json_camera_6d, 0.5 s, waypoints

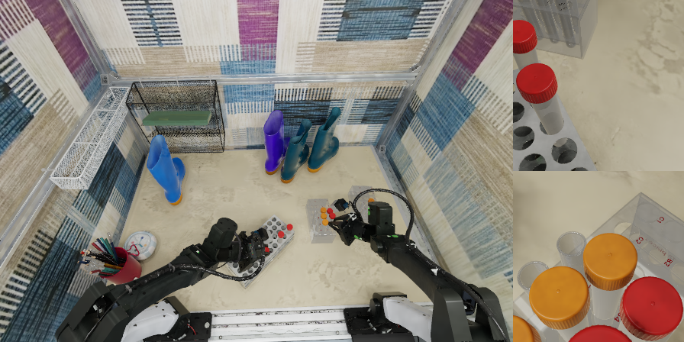R 270 183 866, -54 -6 84, 71 -56 42, 15. L 28 252 776, 83 15 53, 26 74 -62, 20. Camera 887, -1 -63 -78
{"right": {"position": [0.270, 0.183, 0.866], "rotation": [-0.447, -0.823, -0.350, 0.709, -0.565, 0.421], "gripper": 0.015}, "left": {"position": [0.028, 0.252, 0.776], "rotation": [0.485, -0.655, -0.579, 0.264, 0.741, -0.617], "gripper": 0.020}}

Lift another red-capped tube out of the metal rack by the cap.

{"right": {"position": [0.271, 0.187, 0.873], "rotation": [-0.460, -0.809, -0.365, 0.707, -0.583, 0.401], "gripper": 0.027}, "left": {"position": [0.027, 0.220, 0.737], "rotation": [0.490, -0.656, -0.574, 0.264, 0.739, -0.619], "gripper": 0.016}}
